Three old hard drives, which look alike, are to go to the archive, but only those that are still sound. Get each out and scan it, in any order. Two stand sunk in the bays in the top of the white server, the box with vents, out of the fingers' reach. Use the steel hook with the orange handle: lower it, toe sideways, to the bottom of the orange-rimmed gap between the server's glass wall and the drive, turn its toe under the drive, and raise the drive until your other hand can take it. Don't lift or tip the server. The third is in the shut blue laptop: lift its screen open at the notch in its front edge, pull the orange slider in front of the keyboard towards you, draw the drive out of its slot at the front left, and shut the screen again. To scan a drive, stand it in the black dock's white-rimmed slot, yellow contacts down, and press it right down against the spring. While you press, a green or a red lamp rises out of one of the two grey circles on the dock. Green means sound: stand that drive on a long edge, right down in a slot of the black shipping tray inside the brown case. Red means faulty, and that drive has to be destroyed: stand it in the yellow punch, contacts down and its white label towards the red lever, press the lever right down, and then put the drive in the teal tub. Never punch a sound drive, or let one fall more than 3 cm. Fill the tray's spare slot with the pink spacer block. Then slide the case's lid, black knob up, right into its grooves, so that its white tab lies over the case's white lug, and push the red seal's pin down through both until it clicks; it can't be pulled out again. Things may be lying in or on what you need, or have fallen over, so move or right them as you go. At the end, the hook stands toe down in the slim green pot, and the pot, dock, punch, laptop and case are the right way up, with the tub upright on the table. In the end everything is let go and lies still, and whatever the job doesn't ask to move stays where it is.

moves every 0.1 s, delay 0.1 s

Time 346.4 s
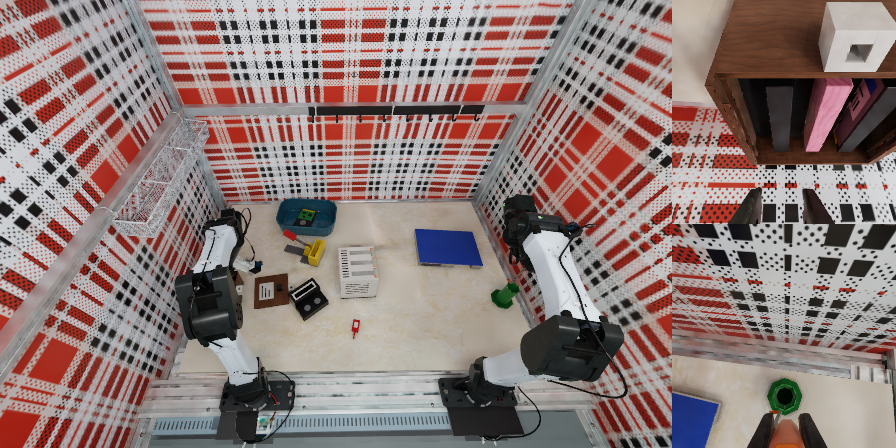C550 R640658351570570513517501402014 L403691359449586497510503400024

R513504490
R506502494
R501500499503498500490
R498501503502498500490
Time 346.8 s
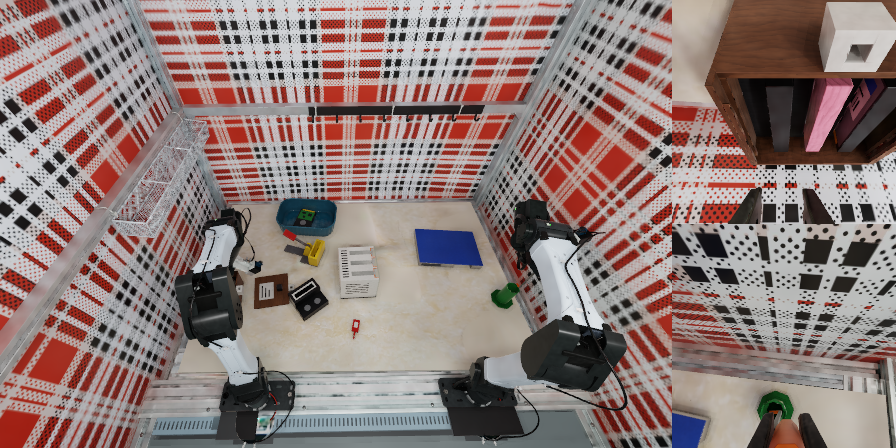C550 R645659348572568511516500401014 L403691359449586497510503400024

R497502502
R497502502
R497502502
R498504502502498501490
R499505503503499501490
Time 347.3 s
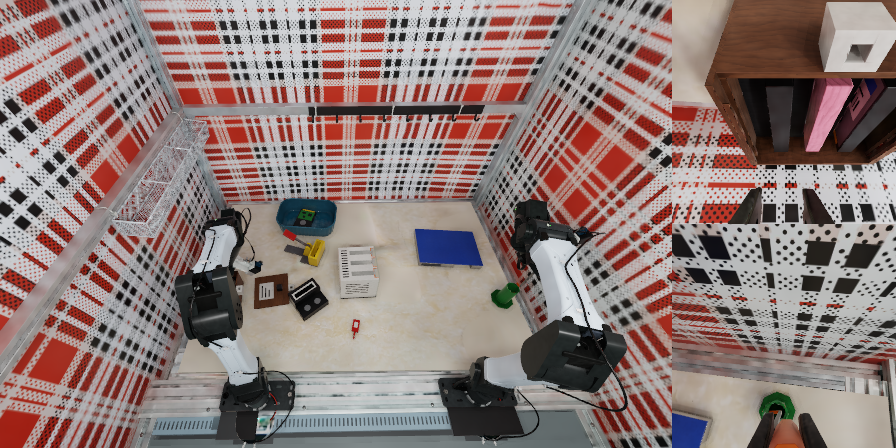C550 R645659348573568512516500401014 L403691359449586497510503400024

R499507504503499501490
R499509505504499501490
R499513506504499500490
R499514507505499500490
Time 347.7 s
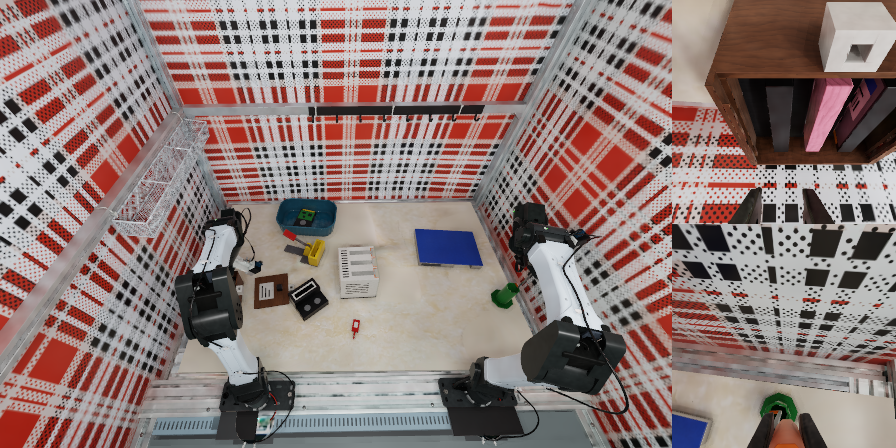C550 R645662349573567513516501401014 L403691359449586497510503400024

R499520508505499500490
R500526507505499500490
R499529505503499501490
R499526504
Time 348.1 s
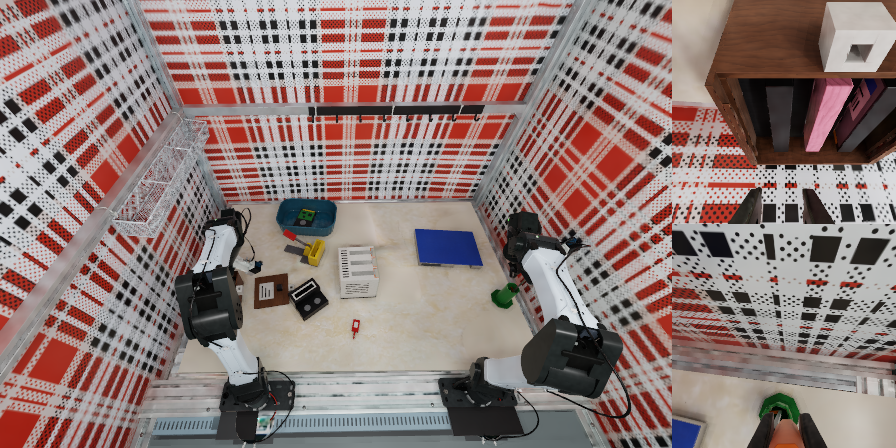C550 R645671349573567513516502401014 L403691359449586497510503400024

R499520505503499501490
R498514505
R498512505
R498511504502499501490
